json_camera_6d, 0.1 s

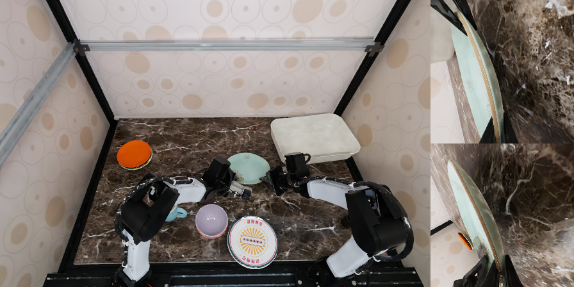R 192 146 952, -56 9 82, 32 94 12, 7. L 81 148 958, 56 3 82, -32 93 19, 8. Camera 894, 1 -62 -78
{"right": {"position": [0.192, 0.146, 0.952], "rotation": [0.762, -0.333, 0.555, 0.322, 0.939, 0.121], "gripper": 0.007}, "left": {"position": [0.081, 0.148, 0.958], "rotation": [0.759, 0.373, -0.534, -0.324, 0.927, 0.187], "gripper": 0.008}}

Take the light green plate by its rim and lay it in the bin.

{"right": {"position": [0.192, 0.146, 0.952], "rotation": [0.763, -0.332, 0.555, 0.321, 0.939, 0.120], "gripper": 0.000}, "left": {"position": [0.082, 0.144, 0.954], "rotation": [0.753, 0.383, -0.535, -0.329, 0.923, 0.198], "gripper": 0.000}}
